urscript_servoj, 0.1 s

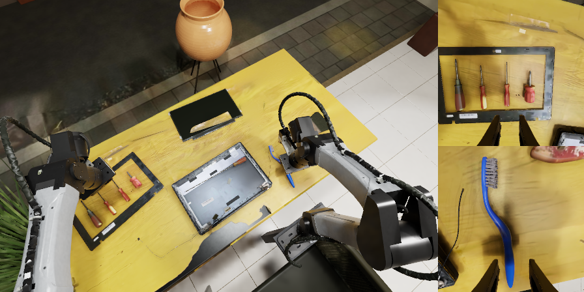R joints -22 76 38 -45 1 -7, 200 -374 43, 11 -7 -99, -26 -96 4, 35. L joints -16 121 111 -64 -6 -27, 459 170 145, 30 2 -96, 20 -98 5, 22. Camera 117 -23 792, 34 -22 -91, -54 -84 0
servoj([-0.3899, 1.3271, 0.6650, -0.7773, 0.0215, -0.1302]) # right
rq_move(160) # right
servoj([-0.2843, 2.1038, 1.9406, -1.1230, -0.0965, -0.4797]) # left
rq_move(195) # left

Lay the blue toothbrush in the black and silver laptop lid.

servoj([-0.3912, 1.3317, 0.6618, -0.7734, 0.0099, -0.1353]) # right
rq_move(163) # right
rq_move(193) # left
